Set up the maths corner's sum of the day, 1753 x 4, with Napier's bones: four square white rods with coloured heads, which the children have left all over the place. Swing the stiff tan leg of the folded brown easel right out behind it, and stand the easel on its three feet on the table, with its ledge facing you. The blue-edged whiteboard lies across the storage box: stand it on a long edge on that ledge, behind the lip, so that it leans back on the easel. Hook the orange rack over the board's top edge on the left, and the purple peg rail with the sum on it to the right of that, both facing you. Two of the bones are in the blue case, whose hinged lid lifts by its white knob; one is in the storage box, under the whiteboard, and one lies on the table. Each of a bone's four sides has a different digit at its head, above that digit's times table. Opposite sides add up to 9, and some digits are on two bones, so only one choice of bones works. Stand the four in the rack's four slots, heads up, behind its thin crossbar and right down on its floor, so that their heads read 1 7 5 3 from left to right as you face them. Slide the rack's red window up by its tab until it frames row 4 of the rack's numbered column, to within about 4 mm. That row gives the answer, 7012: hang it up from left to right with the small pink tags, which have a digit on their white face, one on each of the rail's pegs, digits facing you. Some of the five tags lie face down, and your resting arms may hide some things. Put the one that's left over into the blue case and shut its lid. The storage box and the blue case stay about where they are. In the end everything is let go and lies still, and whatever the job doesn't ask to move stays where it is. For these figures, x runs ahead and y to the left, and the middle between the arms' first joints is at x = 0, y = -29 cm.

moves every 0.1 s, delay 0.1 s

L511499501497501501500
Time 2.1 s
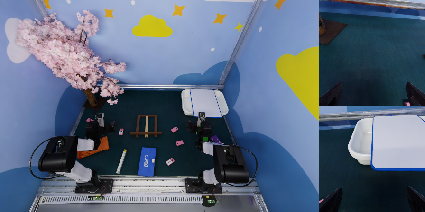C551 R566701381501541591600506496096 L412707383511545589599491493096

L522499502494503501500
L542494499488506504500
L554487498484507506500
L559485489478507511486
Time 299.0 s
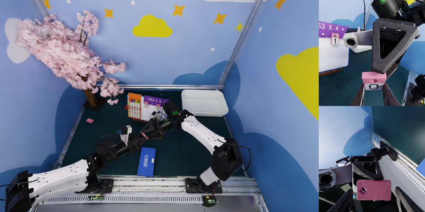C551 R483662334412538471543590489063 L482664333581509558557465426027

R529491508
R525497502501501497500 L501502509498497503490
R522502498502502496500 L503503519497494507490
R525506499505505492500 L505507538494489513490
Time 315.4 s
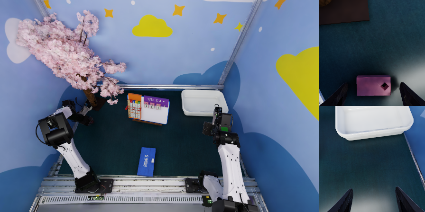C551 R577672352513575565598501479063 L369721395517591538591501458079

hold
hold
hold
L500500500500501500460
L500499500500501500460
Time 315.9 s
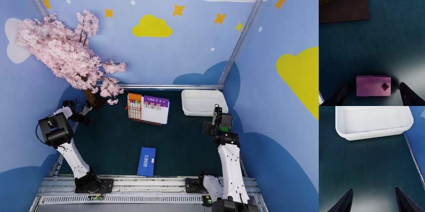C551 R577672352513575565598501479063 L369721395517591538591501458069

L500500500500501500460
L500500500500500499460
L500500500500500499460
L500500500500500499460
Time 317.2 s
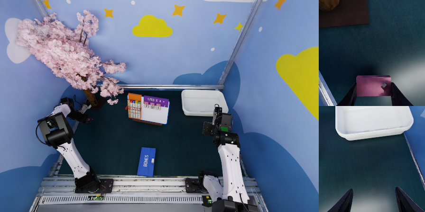C551 R577672352513575565598501479063 L369716395518592535591498458049

L498476503505500502490
L498476504505500502490
L498476505505500502490
L498479504505500502490
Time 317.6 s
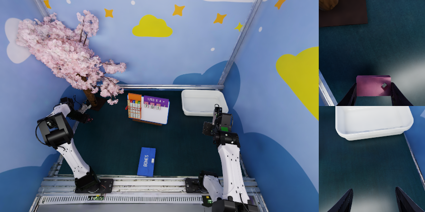C551 R577672352513575565598501479063 L370714394518592535591498458049

L498486503504500501490
L499496501
L501502501
L501504501
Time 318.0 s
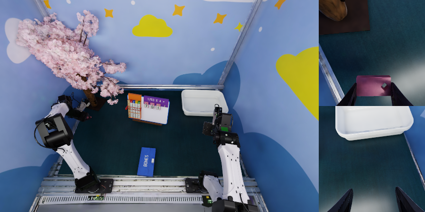C551 R577672352513575565598501479063 L369709395517591538591501458049

L501504501
L500503500
L500504500
L500504500
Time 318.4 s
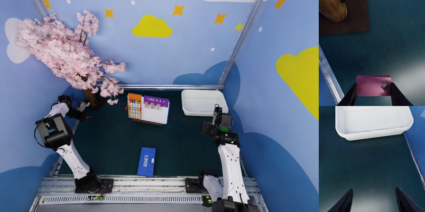C551 R577672352513575565598501479063 L369709395517591539591501458049

L500504500
L500504499
L500504499
L501504499
R491500503502497502500 L505502493497497497490
R481501505504493503500 L509500487496494493490
R463502508507487507500 L516498477494489489490
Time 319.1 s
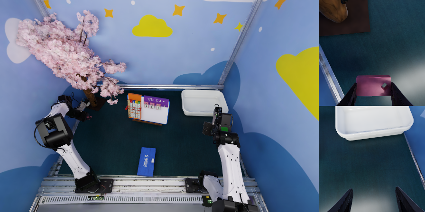C551 R576672352513574566598501480063 L370709395517590539591500458049

R446503510510481510500 L523492470492485485490
R432501509512476514500 L532483464491480482490
R424499508514473516500 L538476462491477479490
R420495506514472518500 L549476459489475476490
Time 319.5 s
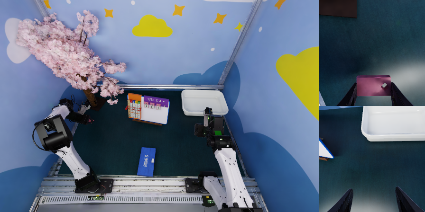C551 R560674354492569572599510501063 L377710386525591534594485471049

R418492504514471520500 L558477458487475474490
R417489502514472521500 L568478461485477473490
R417486499515472522500 L575476464485480472490
R415483497515472523500 L579473469485484472490
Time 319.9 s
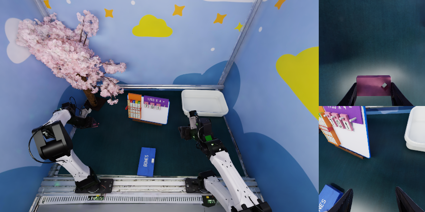C551 R535675353459557571591525533063 L393704374539587530592461495049

R415480496515473524500 L579471473486487473490
R414477494516473525495 L579468479487492474490
R415474492518474526495 L578466481488495474490
R421471490520476526500 L577463483488499475490
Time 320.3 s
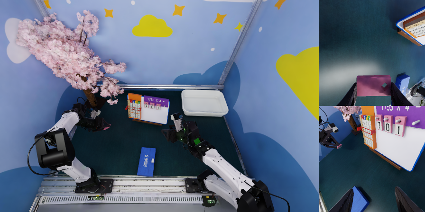C551 R508675350429539559571537560060 L418697367557579524580440507049

R426468488522478526500 L575461483488502475490
R443467489521483523500 L573456483488505475490
R457467490520488520500 L571452483489507476490
R477470493515493515500 L568446482489508477490
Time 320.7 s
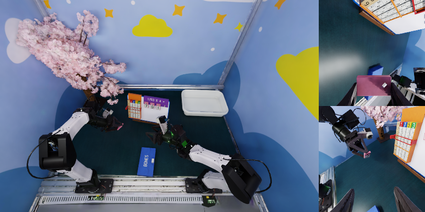C551 R486674347412518545548538579058 L442687362575566512565424510049

R489477495511496511500 L566443479489510477490
R497485497506498507500 L555447478489509480490
R498494497503499503500 L546453478489509482490
R498500497 L530464482491506487490
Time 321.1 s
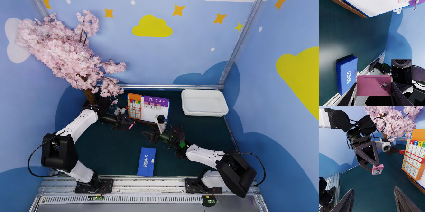C551 R482667346410504543542534584058 L463674357587550497550414510049

R498502498 L520471486493504490490
R499503498 L510480492495502494490
R499503499 L505485495497501496490
R499503499 L503487496
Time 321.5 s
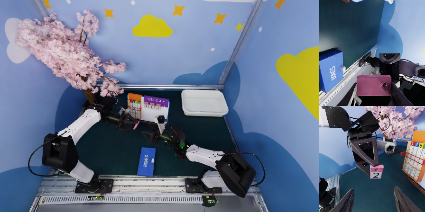C551 R482666346410503543541534585058 L469669353590542490543411514049

L502490496
L502491497
L502491497
L502492498
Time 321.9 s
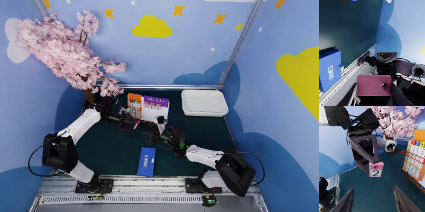C551 R481667346409503542541534585058 L469668353591541489542410514049

L501494498
L500496498
L500497499
L500498499
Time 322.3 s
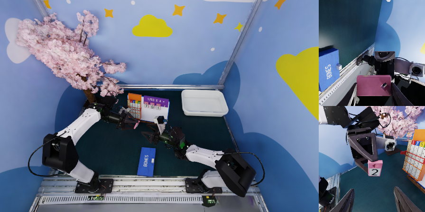C551 R481667346409503542541534585058 L470666353591540489541410515049

hold
hold
hold
hold
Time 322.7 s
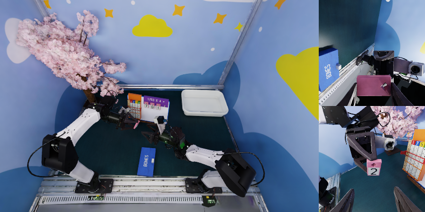C551 R481667346409503542541534585058 L470666352591540489541410515049

hold
R491500505
R481499509499499500500
R473497513
R470489516
R477486514502501503500
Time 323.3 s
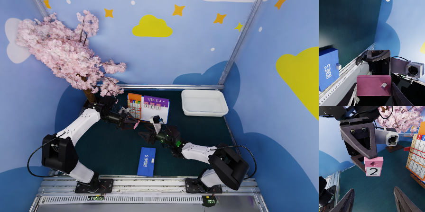C551 R475671348409507540540535585058 L470666352591540489541410515049

R483486512502502503500
R491487508502502503500
R495488506502502503500
R498489505502502502500
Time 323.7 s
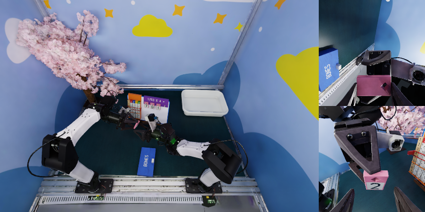C551 R470670350408507540539535585058 L470666352591540489541410515049

R499490505501501502500
R499489505501501502500
R498490504501501502500
R499492504
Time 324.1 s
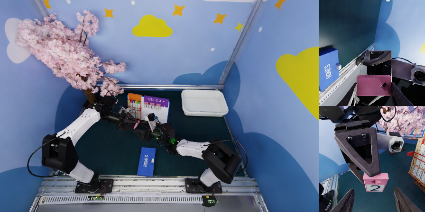C551 R470669350409506540539534585058 L470666352591540489541410515049

R500496503
R501499502
hold
hold
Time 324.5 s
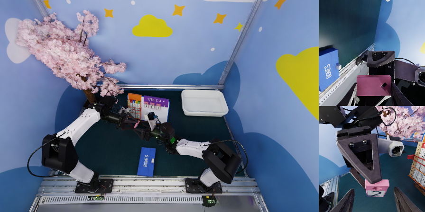C551 R469667351409504540539534585058 L470666352591540489541410515049

hold
R500501500500500500460
R500500500500500500460
R500500500500500500460
R500500499500499500472
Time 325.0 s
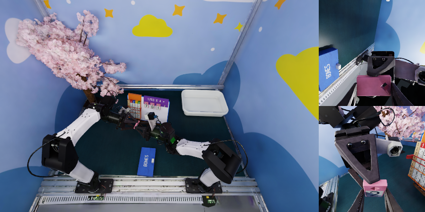C551 R470667351409504541540535585028 L470666352591540489541410515049

R500500499500499500472
R500500499500500500472
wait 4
L500501501500500501515
L500501501500500501515
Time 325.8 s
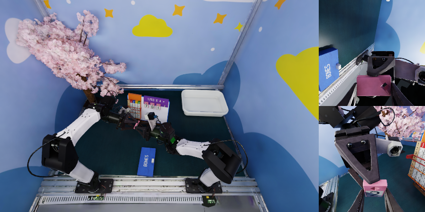C551 R470667351409505541540535585028 L470666352591540489541410515049

L500500501500500501513
hold
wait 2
L490496503
L481492504
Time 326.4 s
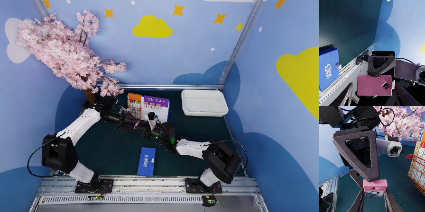C551 R470667351409505541540535585028 L469666352591540488542410515063

L474490505501499501500
L470491504501499501500
R503500504499503499490 L469497499503497507500
R506501509498507497490 L468502498505495512500
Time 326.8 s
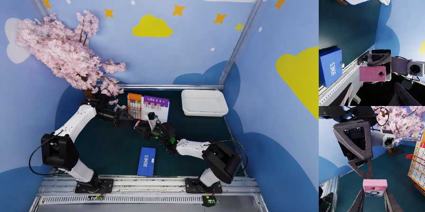C551 R470667351409505541540535585028 L462663355591542492542410513063

R513502518495514494490 L461507497509492519500
R519502525493520492490 L454507496514490525500
R527501531492526489490 L448508496516488529500
R532504533490529487490 L446513496516487531500
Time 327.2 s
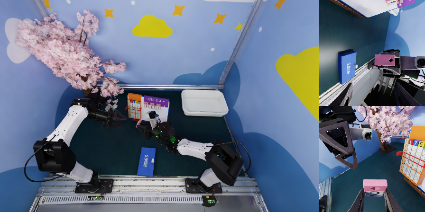C551 R473668355415512552552536578028 L450663355582557505556418508063

R537509533488531484490 L444518498515487532500
R541514532487533482490 L442519500515487533500
R544517530486533481490 L441517502516487533500
R546518528485534480490 L440514503517487534500
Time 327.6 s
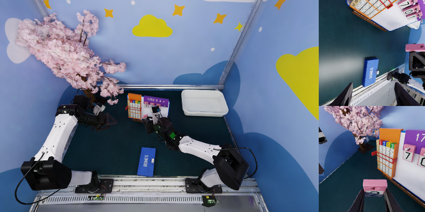C551 R481668364435527571575534556028 L435666352560576525577437506063

R546517525486534480490 L440512505518487534500
R547517524486534480490 L439510507519487535500
R547522524486534479490 L438508508519487535500
R547526523485535478490 L437506509519487535500
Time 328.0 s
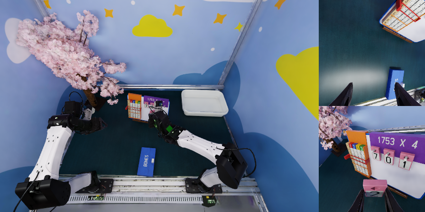C551 R491668372464543583593527527028 L419670351531585543593463507063

R546524522487534478490 L441503510518487533500
R545521520489532479490 L446500511518488530500
R541518516492526482490 L456496512515490524500
R536516513494522485490 L464493511513492519500
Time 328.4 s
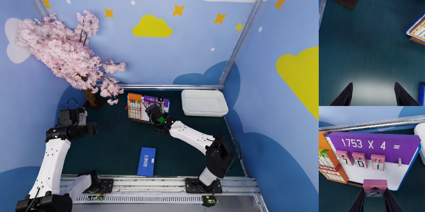C551 R500672380496556583599512496028 L405673350502582557598489513063

R527512507496515489490 L475492511510495513500
R519508503497510492490 L483493509507496509500
R514506500498506494490 L489494508505497506500
R511504501499505495490 L491494507504498504500
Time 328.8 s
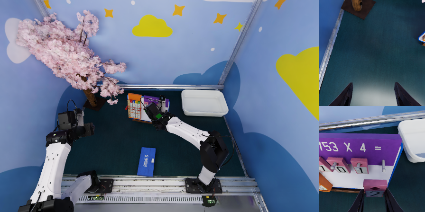C551 R505674382511559580599504483028 L399673351491578562599499516063

R509504502499504495490 L493495506504498503500
R508503502499503496490 L494495506504498502500
R506503502499503497490 L495496506503498502500
R505502501500502498490 L496498504
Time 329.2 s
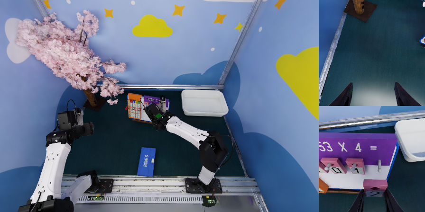C551 R507675382514559580598502481028 L398672352489576564599500517063

R502501501 L497500502
hold
hold
hold
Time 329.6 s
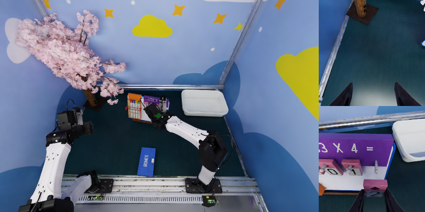C551 R508675382516558579598501479028 L397671353487575565598501518063

hold
R501502503
R502503506499500500490
R503504508
R501503509498500501490
R498500506
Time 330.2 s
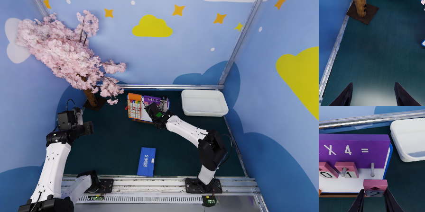C551 R510676384519559579597500477028 L397672353487575565598501518063

R495498503500498503490
R495499500499497502490
R495499500499497502490
R495499500499497502490
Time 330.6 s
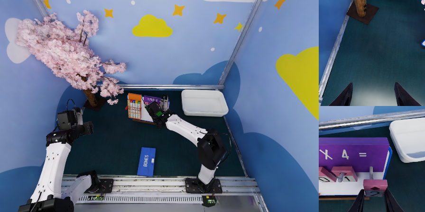C551 R510676385519559578597500476028 L397672353487575565598501518063

R495499500499497502490
R496499500
R497498500
R498497500
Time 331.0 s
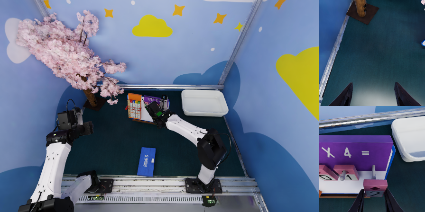C551 R509677385517560578598501478028 L397672353487575565598501518063

R499497500
R500497500
R500497500
R501497500
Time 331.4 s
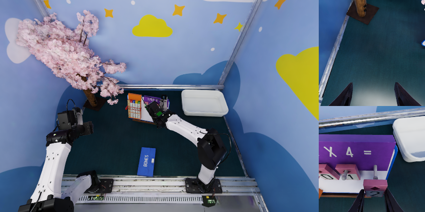C551 R509677385516561578598501479028 L397672353487575564598501518063

R501497500
R501497500
R501497500
R500498500
R500497500
R500497500
R501496500
R501496500
R500497500
R500498500
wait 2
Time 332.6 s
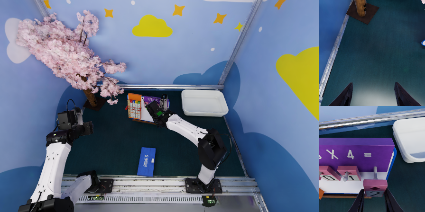C551 R509676385516560578598502479028 L397672353487575564598501518063

hold
hold
hold
R501501499
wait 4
R501502501
R501502502
R501502503
R501503505
R501503506
R500504506
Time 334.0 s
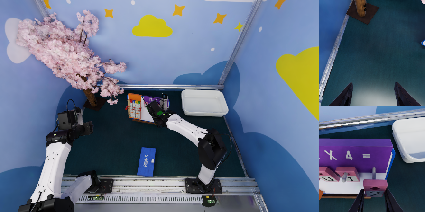C551 R510676386516560578598501479028 L397672353487575564598501518063

R499504506
R499504506
R499504506
R498504505
